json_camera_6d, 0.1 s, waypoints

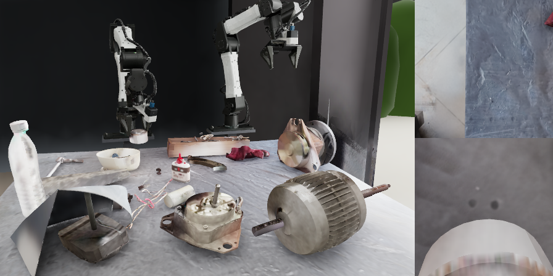R -246 -25 1178, 4 98 17, -72 15 -67, 67. L 283 -270 1251, 11 98 -19, -96 5 -26, 94. Camera 369, 0 -97 -26
{"right": {"position": [-0.246, -0.025, 1.178], "rotation": [0.689, 0.099, -0.718, -0.724, 0.150, -0.674], "gripper": 0.067}, "left": {"position": [0.283, -0.270, 1.251], "rotation": [0.245, -0.210, -0.947, -0.964, 0.054, -0.262], "gripper": 0.094}}

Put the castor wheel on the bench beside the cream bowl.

{"right": {"position": [-0.228, 0.024, 1.176], "rotation": [0.696, -0.037, -0.717, -0.698, 0.199, -0.688], "gripper": 0.053}, "left": {"position": [0.282, -0.271, 1.251], "rotation": [0.242, -0.205, -0.949, -0.964, 0.060, -0.259], "gripper": 0.094}}
